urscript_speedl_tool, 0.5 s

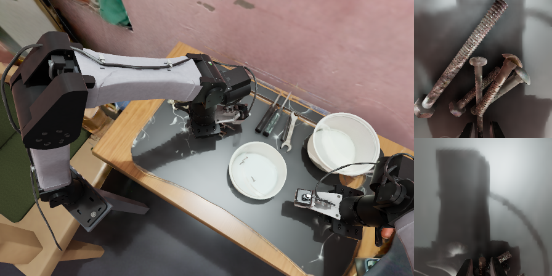R 288 597 29, -14 99 4, 27 0 96, 18. L -11 604 249, -3 100 -1, 19 -1 -98, 16. Camera 619, 0 94 35, 100 0 0

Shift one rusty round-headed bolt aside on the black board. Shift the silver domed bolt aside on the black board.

speedl(in_tool([0.002, -0.001, 0.003, 0.00, -0.01, 0.00]), a=5) # right
rq_move(204) # right
speedl(in_tool([-0.001, 0.000, 0.000, 0.00, 0.00, 0.00]), a=5) # left
rq_move(210) # left
